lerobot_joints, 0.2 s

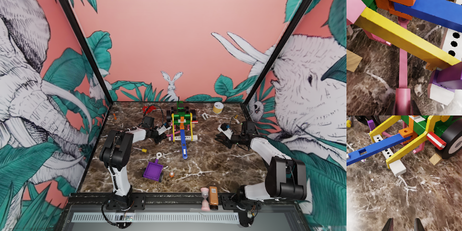R joints -7 83 47 -25 -51 -54, 326 -215 126, 41 73 -55, 87 -49 0, 22. L joints -14 108 59 -8 33 41, 387 111 37, 29 -64 -71, -91 -42 1, 16. Camera -118 71 880, 63 -2 -77, 0 -100 2
{"right_j1.pos": -7.2, "right_j2.pos": 82.9, "right_j3.pos": 47.2, "right_j4.pos": -24.9, "right_j5.pos": -50.6, "right_j6.pos": -54.2, "right_grip.pos": 24, "left_j1.pos": -14.0, "left_j2.pos": 108.2, "left_j3.pos": 59.0, "left_j4.pos": -8.4, "left_j5.pos": 33.0, "left_j6.pos": 40.9, "left_grip.pos": 17}

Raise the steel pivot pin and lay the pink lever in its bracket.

{"right_j1.pos": -7.2, "right_j2.pos": 82.9, "right_j3.pos": 47.2, "right_j4.pos": -24.9, "right_j5.pos": -50.6, "right_j6.pos": -54.2, "right_grip.pos": 25, "left_j1.pos": -14.3, "left_j2.pos": 105.9, "left_j3.pos": 60.5, "left_j4.pos": -12.1, "left_j5.pos": 32.5, "left_j6.pos": 40.9, "left_grip.pos": 0}
